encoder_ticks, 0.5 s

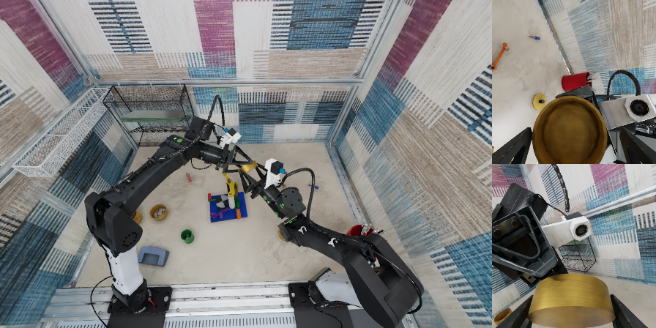R joints 31 78 29 62 -6 20, 342 -77 282, 77 60 22, 63 -71 -31, 70. L joints -30 113 112 -46 59 -29, 349 -61 294, -13 -92 -37, -35 -31 89, 87. Camera -45 -60 794, 62 -1 -78, -3 -100 -1
2397,2938,2381,2757,1974,2274,70,1710,3334,3323,1529,2721,1719,87

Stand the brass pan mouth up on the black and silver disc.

2397,2938,2381,2757,1974,2274,29,1709,3340,3324,1531,2720,1716,88
